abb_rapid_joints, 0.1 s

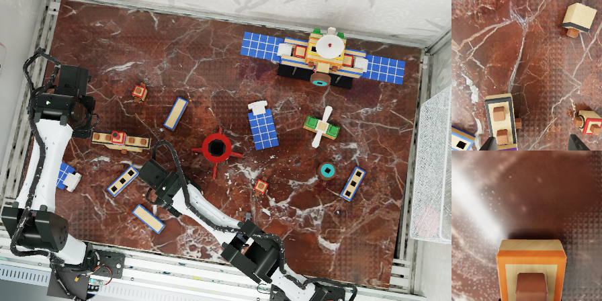R joints 61 130 101 -62 0 0, 210 72 20, 0 -1 -100, 87 -49 0, 31. L joints 2 103 95 -75 -9 -88, 359 342 169, 13 16 -98, 99 1 14, 46. Camera 126 -62 1361, 17 3 -98, 15 -99 0
T_ROB_R: MoveAbsJ [60.9,129.9,100.9,-61.8,0.0,0.4], vmax, fine, tool0;
T_ROB_R: g_MoveTo 30.8;
T_ROB_L: MoveAbsJ [1.7,102.8,95.1,-74.8,-9.1,-88.3], vmax, fine, tool0;
T_ROB_L: g_MoveTo 46.5;

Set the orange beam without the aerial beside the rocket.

T_ROB_R: MoveAbsJ [60.7,130.1,100.1,-60.8,-0.4,0.4], vmax, fine, tool0;
T_ROB_R: g_MoveTo 0.0;
T_ROB_L: g_MoveTo 47.2;
